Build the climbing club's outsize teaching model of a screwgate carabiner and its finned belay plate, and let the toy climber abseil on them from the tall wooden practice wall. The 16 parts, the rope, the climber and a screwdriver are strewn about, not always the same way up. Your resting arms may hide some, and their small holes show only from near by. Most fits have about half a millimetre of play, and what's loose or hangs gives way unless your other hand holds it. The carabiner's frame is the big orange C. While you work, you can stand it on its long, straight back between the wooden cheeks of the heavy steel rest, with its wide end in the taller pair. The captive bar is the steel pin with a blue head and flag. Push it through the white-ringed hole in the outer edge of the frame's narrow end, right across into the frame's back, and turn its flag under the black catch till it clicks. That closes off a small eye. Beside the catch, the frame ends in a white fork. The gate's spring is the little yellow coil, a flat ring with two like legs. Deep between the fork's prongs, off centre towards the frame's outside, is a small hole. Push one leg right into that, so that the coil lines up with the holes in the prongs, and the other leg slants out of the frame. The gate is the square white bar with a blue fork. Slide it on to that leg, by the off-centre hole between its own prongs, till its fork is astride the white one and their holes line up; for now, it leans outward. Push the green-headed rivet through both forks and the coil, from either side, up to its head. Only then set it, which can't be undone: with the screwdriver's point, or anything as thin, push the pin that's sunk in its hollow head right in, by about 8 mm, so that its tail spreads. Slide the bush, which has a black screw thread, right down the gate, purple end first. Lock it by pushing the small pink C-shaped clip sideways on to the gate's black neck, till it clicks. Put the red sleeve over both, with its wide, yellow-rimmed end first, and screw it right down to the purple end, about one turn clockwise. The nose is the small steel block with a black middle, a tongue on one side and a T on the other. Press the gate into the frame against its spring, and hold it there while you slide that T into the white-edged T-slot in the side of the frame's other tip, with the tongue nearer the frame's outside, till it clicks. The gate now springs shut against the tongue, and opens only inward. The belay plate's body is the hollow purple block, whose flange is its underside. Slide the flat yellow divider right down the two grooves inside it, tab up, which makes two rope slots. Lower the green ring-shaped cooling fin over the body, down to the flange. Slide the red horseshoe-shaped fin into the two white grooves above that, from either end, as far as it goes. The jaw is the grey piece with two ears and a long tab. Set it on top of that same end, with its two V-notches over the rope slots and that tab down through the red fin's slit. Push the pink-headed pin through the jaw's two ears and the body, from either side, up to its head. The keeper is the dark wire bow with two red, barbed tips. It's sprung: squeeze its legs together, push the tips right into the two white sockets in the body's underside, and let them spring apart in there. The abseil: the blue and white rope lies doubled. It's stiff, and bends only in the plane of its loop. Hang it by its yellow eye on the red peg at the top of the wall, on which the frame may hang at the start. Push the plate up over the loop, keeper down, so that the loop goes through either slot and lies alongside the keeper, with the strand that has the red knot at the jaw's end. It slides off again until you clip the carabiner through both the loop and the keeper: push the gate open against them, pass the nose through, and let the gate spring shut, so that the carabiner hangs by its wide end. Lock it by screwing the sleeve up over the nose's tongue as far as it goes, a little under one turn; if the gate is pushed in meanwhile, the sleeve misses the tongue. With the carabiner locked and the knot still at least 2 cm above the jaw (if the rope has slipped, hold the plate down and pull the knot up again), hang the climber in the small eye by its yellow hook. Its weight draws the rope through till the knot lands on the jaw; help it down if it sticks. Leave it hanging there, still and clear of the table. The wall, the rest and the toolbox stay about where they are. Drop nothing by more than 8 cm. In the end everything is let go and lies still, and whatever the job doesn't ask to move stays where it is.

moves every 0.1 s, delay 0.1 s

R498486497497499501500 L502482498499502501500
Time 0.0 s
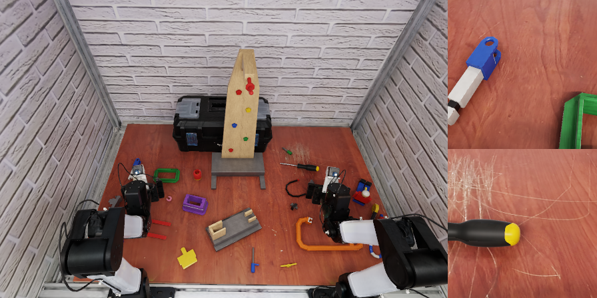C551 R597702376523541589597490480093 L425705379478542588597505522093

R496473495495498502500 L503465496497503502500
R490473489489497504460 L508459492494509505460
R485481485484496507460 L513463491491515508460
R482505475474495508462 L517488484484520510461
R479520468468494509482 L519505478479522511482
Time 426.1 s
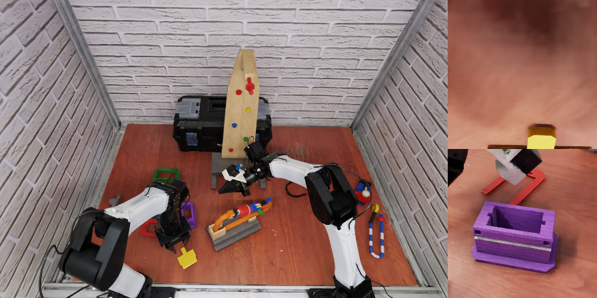C551 R496699363412534467464497593000 L465715318515594469586503551033

L506511505
L506512503
L506512502
L506512503
L505510503
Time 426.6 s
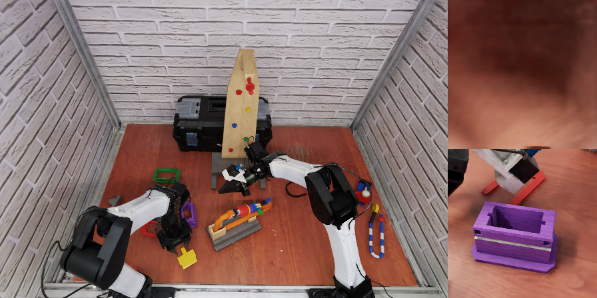C551 R496699363412534467464497593000 L466718318516594470585501552033

L505508504
L505506504
L504504504
L504504503
L503504503
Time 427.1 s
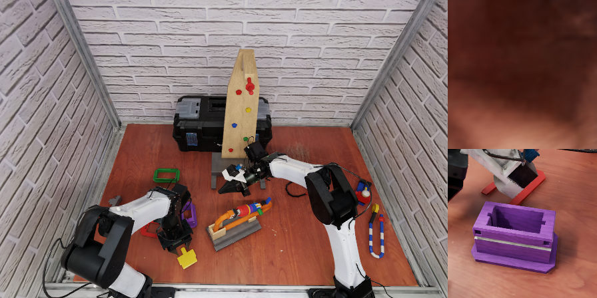C551 R496699363412534467464497593000 L466719318517594471585501552033

L503504503
L503503503
L502502502
hold
hold
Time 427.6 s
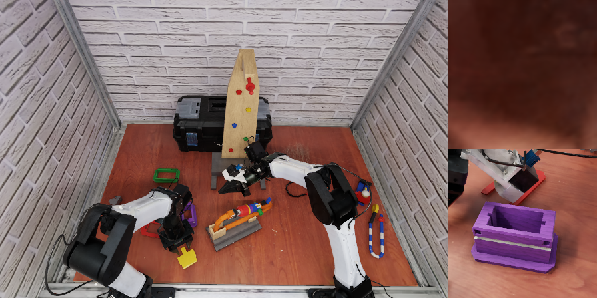C551 R496699363412534467464497593000 L467720319517594472586500551033

hold
hold
L500500499500501501492
L500500499500501501492
L500499500500500500484
L499500500500500501484
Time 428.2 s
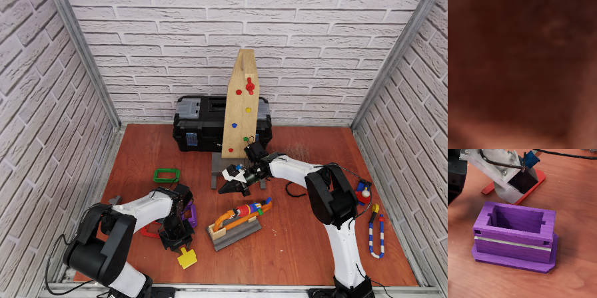C551 R496699363412534467464497593000 L467720319517594472586500551024

L499499500500500501486
L499499500500500500490
L499499501500500500494
L499500500500500500495
L499500500500500500495
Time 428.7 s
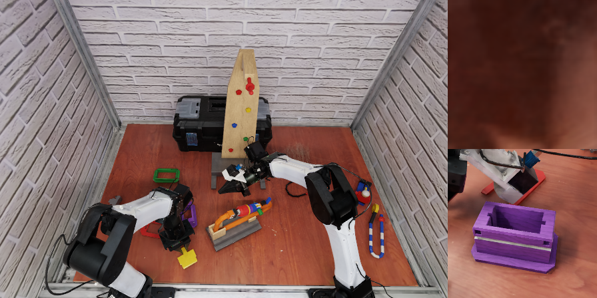C551 R496699363412534467464497593000 L467720319517594472586500551013

hold
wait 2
L499480501501501500490
L498461502502502499490
L496456509509507496490
L493460513514513493490
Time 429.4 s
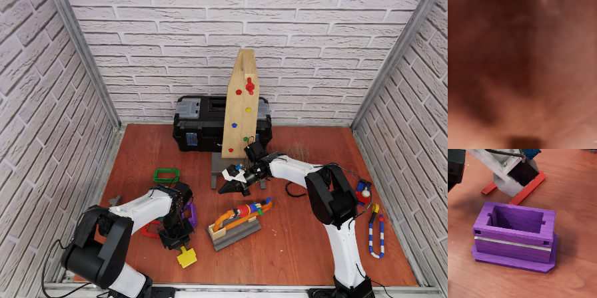C551 R496699363412534467464497593000 L467715320517595473587499550013

L489472510516517493490
L489479511516519493490
L492481515519521492490
L494481517521521491490
L496482519522522491490
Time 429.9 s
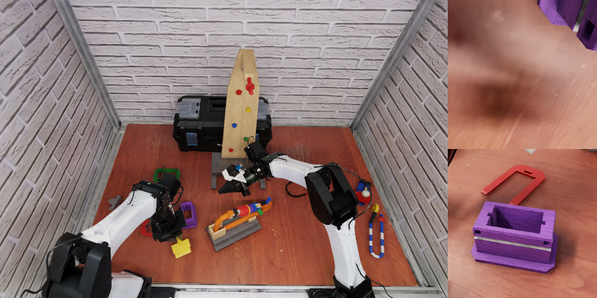C551 R496699363412534467464497593000 L464705324523597488592483534013

L497482520522522490490
L500483520523523489490
L502484521524523489490
L504483521525523488490
L505484521525523489490
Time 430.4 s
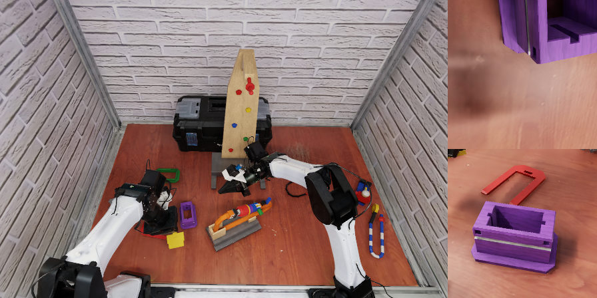C551 R496699363412534467464497593000 L461700329531595503595469508013

L506484522525523489490
L507483522525524489490
L508483522526524488490
L509483522527524488490
L510483522528525488490
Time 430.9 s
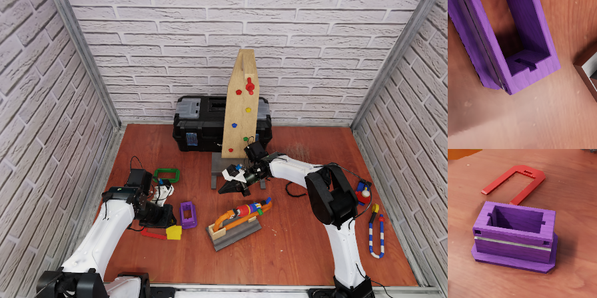C551 R496699363412534467464497593000 L460697334544589514589459480013

L511481522528525488490
L511481522528525488490
L512483521528524488490
L512484520528524488490
L512484519528524487490
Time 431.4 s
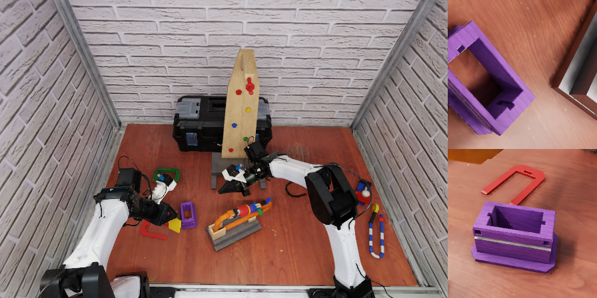C551 R496699363412534467464497593000 L461693339558578522575458450013

L511484518528524487490
L511484517529523487490
L512483517530523487490
L512483517531523486490
L512484516531522486490
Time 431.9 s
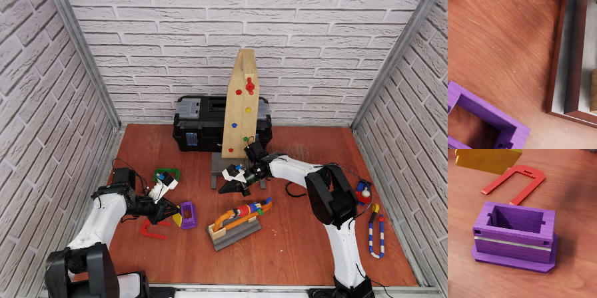C551 R496699363412534467464497593000 L463692343573565522555464425013

L511483516531521486490
L511482516533520486490
L511482517533520485490
L511486517533518485490
L510490516531516485490
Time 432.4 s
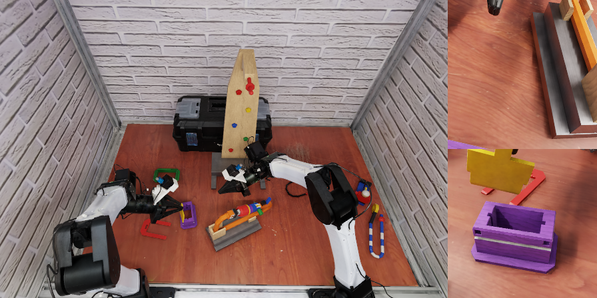C551 R496699363412534467464497593000 L466693346585549518532479408014

L508490512526512488490
L506490511521508491490
L504490510516504493490
L503492510513502494490
L502496509510501494490
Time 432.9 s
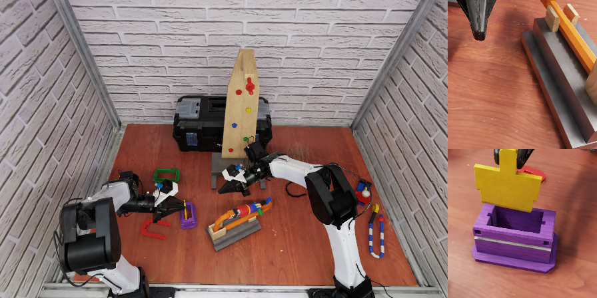C551 R496699363412534467464497593000 L468695348591539515519493402014

L502498507508501494490
L503499505507501494490
L503497504506500495490
L503495504506500495490
L503493504505500495490
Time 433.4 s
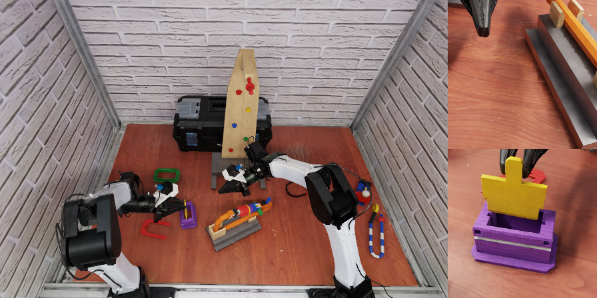C551 R496699363412534467464497593000 L468697349591538515518496402014

L503492504505500495490
L503492503504500495490
L503492503504500494490
L503493502503500495490
L502495501503500496490
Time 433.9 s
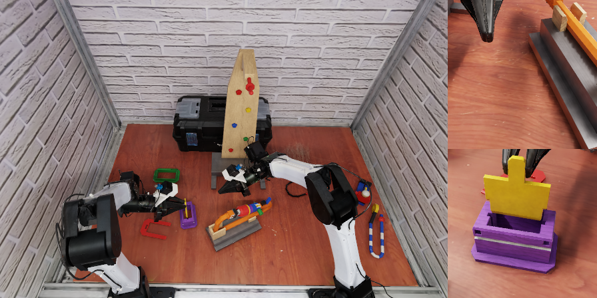C551 R496699363412534467464497593000 L468696350592536517518499402014

L501497500
hold
hold
hold
hold
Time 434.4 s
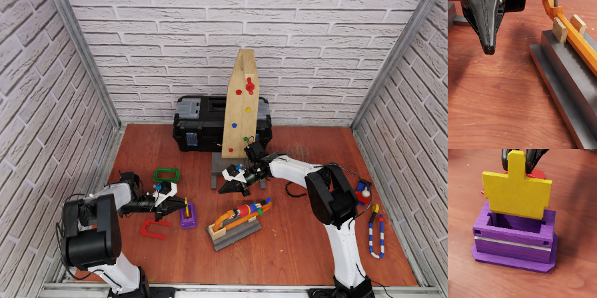C551 R496699363412534467464497593000 L469695350593533517518500402014

hold
L498503500
L498505500501500500490
L498508499
L498510498501500499490
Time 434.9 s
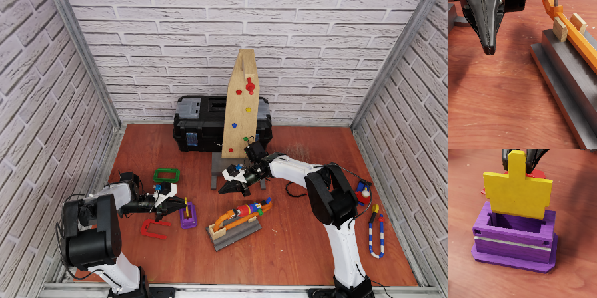C551 R496699363412534467464497593000 L468695350593533517518501402014

L499511499
L499510500
L499509501
L499509501
L499507501
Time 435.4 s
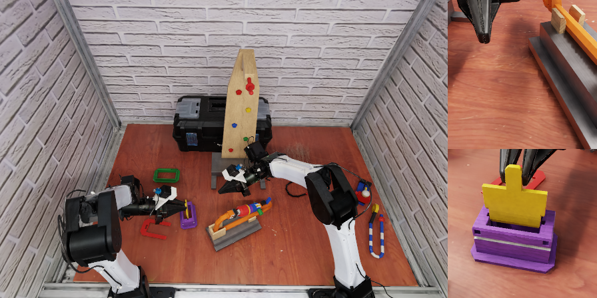C551 R496699363412534467464497593000 L468698349593532517518502402014

L499505501
L499503501
L499503501
L499503501
L499503500
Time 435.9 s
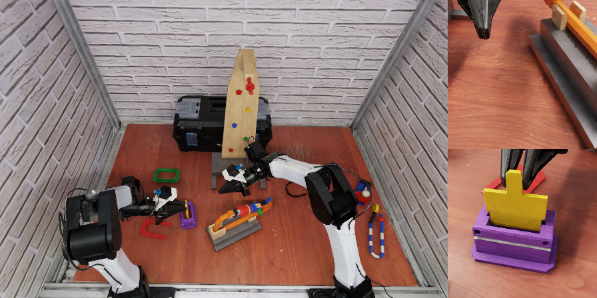C551 R496699363412534467464497593000 L468699349593532518518503402014

L499502500
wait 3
L501501500
L502502499
L502503499
L502503500
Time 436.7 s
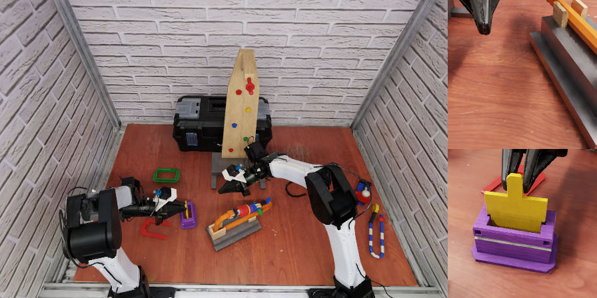C551 R496699363412534467464497593000 L468700349593532518518503402014

L502503500
L502503500
L502504500
L501504500
L501504499
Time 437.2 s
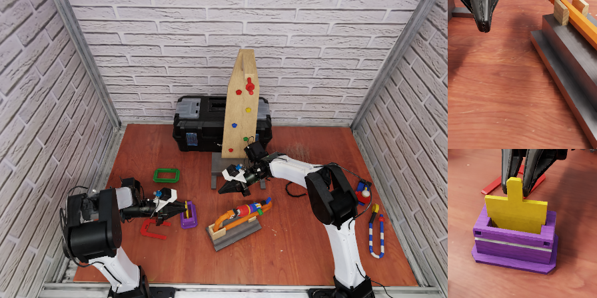C551 R496699363412534467464497593000 L468701349593531518518504402014

L501502499
L502501499
L502501499
L502501499
hold
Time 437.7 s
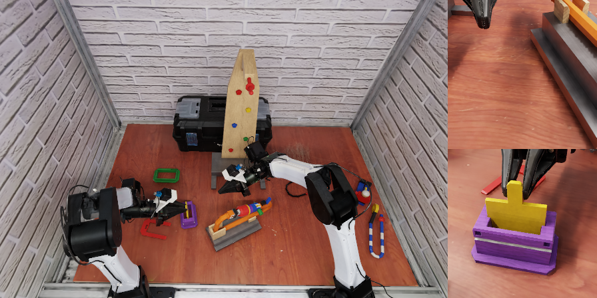C551 R496699363412534467464497593000 L468702349593531518518503402014

hold
L501503500499501500490
L501506500
L501506500
L501507500
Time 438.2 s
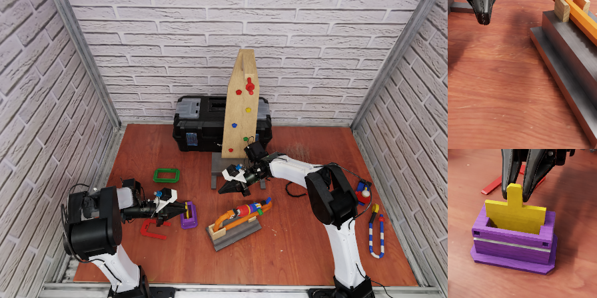C551 R496699363412534467464497593000 L468703349593531518519501402014

L500507501
L500506501
L500507500
L500508500503501501490
L500507500503501501490
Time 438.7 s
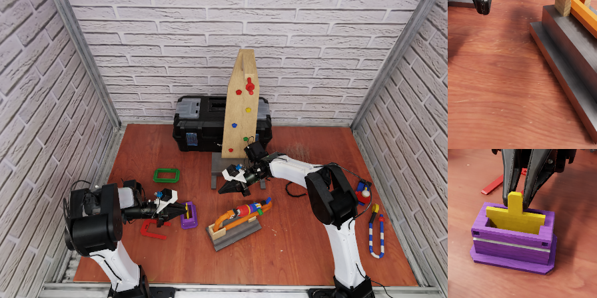C551 R496699363412534467464497593000 L468705349593531518519500402014

L500508500503501501490
L500508501503501501490
L500507500
L500506500
L500506500502501502490
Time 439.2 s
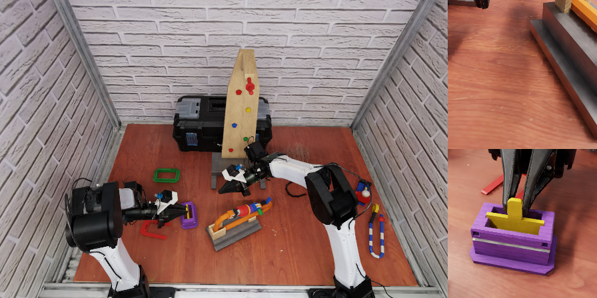C551 R496699363412534467464497593000 L468707349594530518519500402013

L500506500502501502490
L500506500502501502490
L500506500502501502490
L500500500500500500490
hold
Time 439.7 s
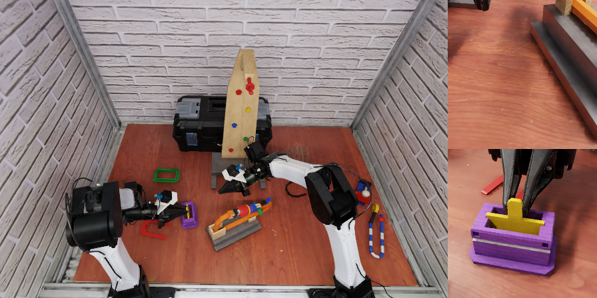C551 R496699363412534467464497593000 L468707350594529518519500402013

hold
hold
L500500500500500500514
L500500500500500500506
hold
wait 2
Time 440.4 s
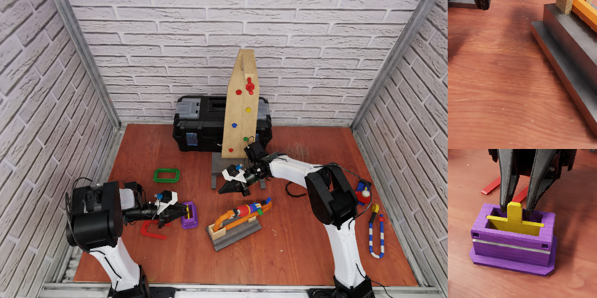C551 R496699363412534467464497593000 L468707350594529518519501402020

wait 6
L493489499
L486478498
L481474506498504506500
L478475512497506512500
L483484515494510517540
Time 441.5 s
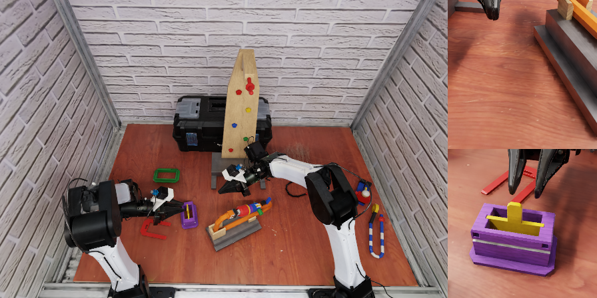C551 R496699363412534467464497593000 L465702352593531517517502402020

L485495513490510520540
L486503513488510522526
L487504514488509524500
L486504516489508525500
L485503517489506526500
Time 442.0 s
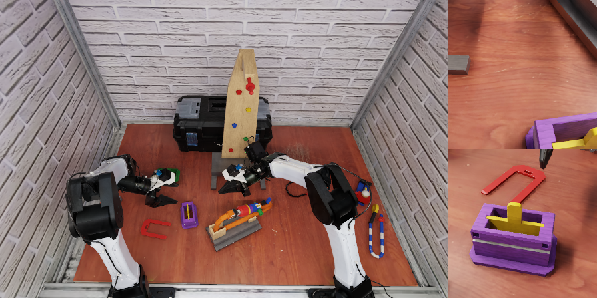C551 R496699363412534467464497593000 L459698362584555505504502400062

L483504518490505526500
L482504518490503527500
L482504519492502527500
L481504520493501527500
L480503521494500528500
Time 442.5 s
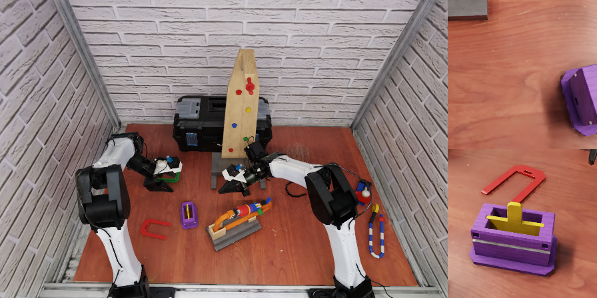C551 R496699363412534467464497593000 L455698373562578496496498400062

L479503522495499528500
L479503522497498528500
L478502522498497528500
L478502521499496527500
L479501520500496525500
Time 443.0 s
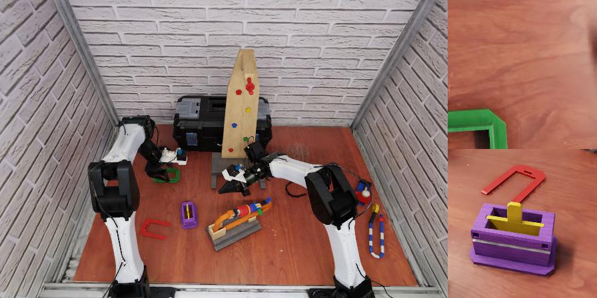C551 R496699363412534467464497593000 L450698383534594494494496400062

L481502516501496521500
L485501510500496515500
L487501509501496512500
L489500510501496511500
L490500511502496510500
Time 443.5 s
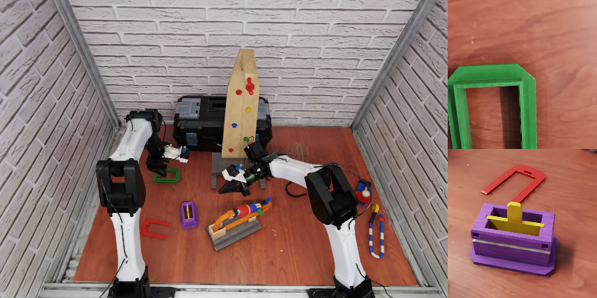C551 R496699363412534467464497593000 L445699388514599496495497400062

L491500512502496510500
L491500511502496510500
L491499512503496510500
L493499510502497508500
L494499508502497506500
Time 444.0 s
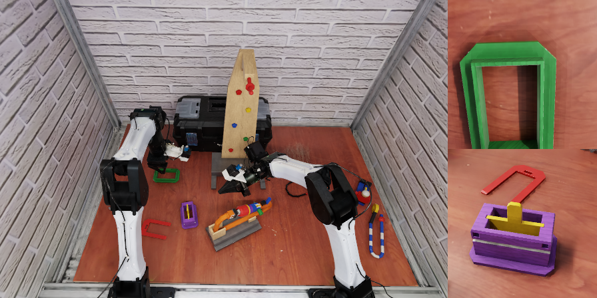C551 R496699363412534467464497593000 L444699391504600499496499400062

L495500506501497504500
L496500504501497502500
L496500504501497502500
L497500504501497502500
L497500504
